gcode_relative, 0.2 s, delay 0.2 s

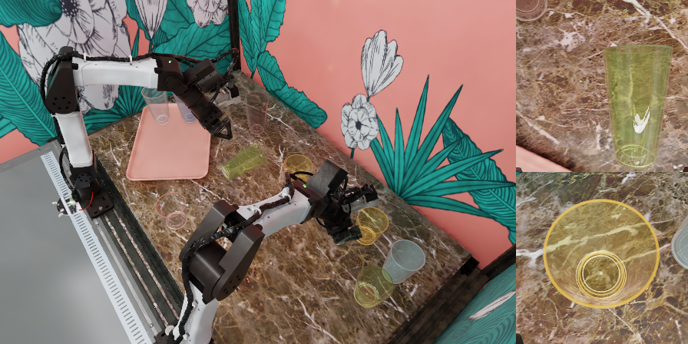R 505 -298 111, 62 -32 -71, -46 -89 1, 91. L 407 153 153, 42 -20 -89, -10 -98 18, 91. Camera 39 -508 873, 38 50 -78, 79 -61 0

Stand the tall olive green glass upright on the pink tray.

T1 G91 G1 X0.0 Y0.0 Z0.0 A0.0 B0.0 C0.0 S92.0
T2 G91 G1 X5.4 Y-6.1 Z-15.7 A0.2 B0.6 C-0.3 S92.0
